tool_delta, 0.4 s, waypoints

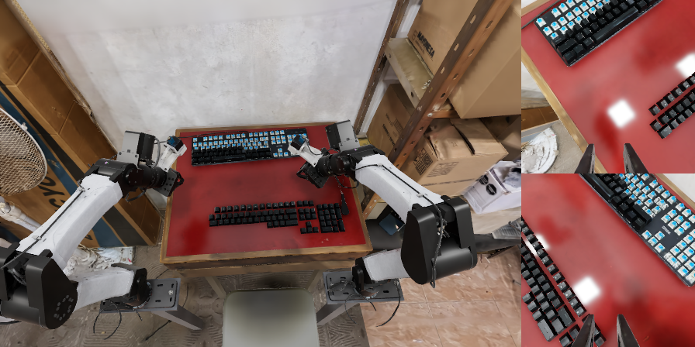R 116 724 475, -53 78 34, 55 1 83, 22. L -251 705 440, 28 84 46, 85 0 -53, 26. Camera 853, -1 84 54, 100 1 0

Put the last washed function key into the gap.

R510501494499507499499 L500500500500500500501
